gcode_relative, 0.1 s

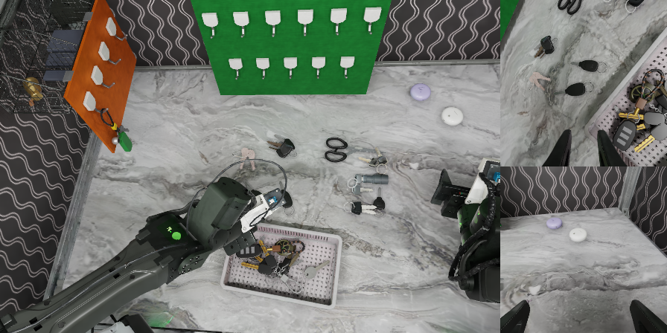R 364 -343 88, 93 -16 -33, -18 -98 -4, 90. L 257 104 141, 52 -27 -81, -80 -50 -35, 24. Camera -3 -1 868, 44 13 -89, 7 -99 -11

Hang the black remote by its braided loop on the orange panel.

T2 G91 G1 X-6.5 Y-9.6 Z-7.6 A-0.4 B2.4 C-4.5 S24.2
